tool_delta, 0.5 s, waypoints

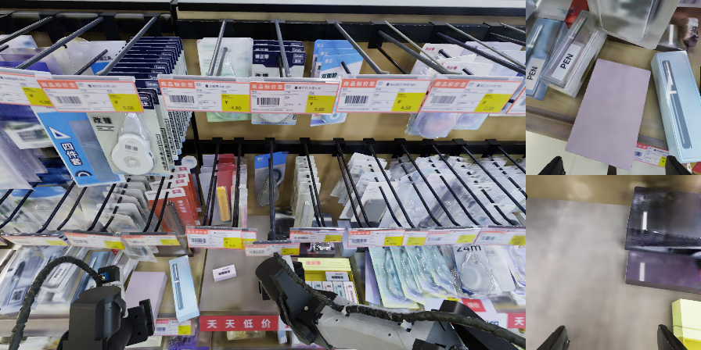R 47 669 349, -12 59 80, 99 0 15, 65. L -270 619 223, -18 72 67, 97 0 26, 73. Camera 737, 1 70 72, 100 -2 0

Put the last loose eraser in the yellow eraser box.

R505373531510498491499 L500500500500500500501
